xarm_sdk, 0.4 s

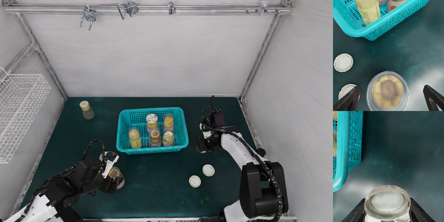R 323 -237 104, 32 21 -92, 16 -97 -17, 58. L 187 161 128, 56 -37 -74, -56 -83 0, 88. Camera -127 -50 895, 65 -2 -76, -1 -100 1
right.set_servo_cartesian([323.4, -236.7, 103.5, -169.6, -20.2, 5.9])
right.set_gripper_position(526)
left.set_servo_cartesian([186.7, 160.8, 128.0, -179.9, -42.1, -33.9])
left.set_gripper_position(800)

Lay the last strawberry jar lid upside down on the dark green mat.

right.set_servo_cartesian([325.4, -249.1, 50.2, -175.6, -6.8, 1.0])
right.set_gripper_position(389)
left.set_servo_cartesian([190.2, 161.1, 126.2, -179.6, -42.6, -32.7])
left.set_gripper_position(798)
